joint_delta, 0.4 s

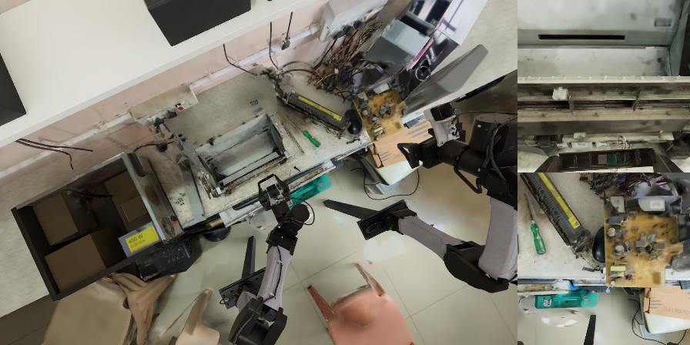R joints -13 75 100 -83 -5 -12, 276 -358 326, 51 -3 -86, -2 -100 2, 92. L joints -54 99 46 18 -46 -30, 345 53 114, 92 -2 -39, -1 -100 4, 64. Camera 355 87 959, 4 -2 -100, -44 -90 0

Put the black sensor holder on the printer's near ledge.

L528528508526528529496
